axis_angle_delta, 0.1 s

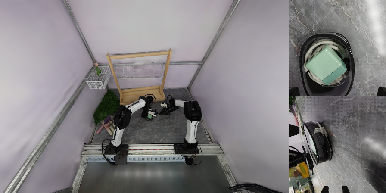R 331 -119 43, -19 84 -51, 8 -50 -86, 15. L 304 30 66, -9 -15 -98, -94 34 4, 88. Camera -103 50 884, 63 1 -78, -1 -100 -1

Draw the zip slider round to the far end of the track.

right position: 0.1 -0.3 1.2; rotation: 0.31 -0.32 -0.90 1.6; gripper: 1.5
left position: -0.4 0.1 5.8; rotation: -0.78 -0.62 0.00 3.3; gripper: 8.8
